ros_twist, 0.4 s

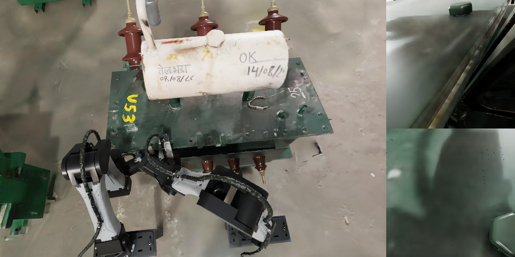R 315 75 -38, 70 10 -70, 6 -99 -8, 15. L 327 103 -70, 46 -86 -22, -89 -45 -9, 9. Camera 58 -22 803, 38 -2 -92, -10 -100 -1

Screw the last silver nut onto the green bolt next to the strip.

right_twist: {linear: {x: 0.006, y: 0.002, z: -0.002}, angular: {x: -0.02, y: -0.03, z: -0.02}}
right_gripper: {position: 0.000}
left_twist: {linear: {x: 0.000, y: 0.000, z: 0.000}, angular: {x: 0.00, y: 0.00, z: 0.00}}
left_gripper: {position: 0.009}
